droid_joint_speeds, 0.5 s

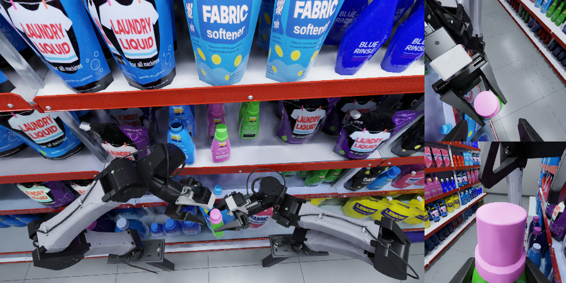R joints 57 53 27 23 -53 -2, 36 3 275, -35 94 -2, 94 35 -1, 49. L joints -61 71 93 -75 38 38, 42 31 355, -30 -71 -63, -93 37 2, 54. Camera -136 -3 969, 54 1 -84, -3 -100 -3

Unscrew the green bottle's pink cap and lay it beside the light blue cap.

[0.00, 0.00, 0.00, 0.00, -0.01, 0.00, 0.94, -0.11, 0.00, -0.13, 0.18, -0.07, -0.10, 0.42]
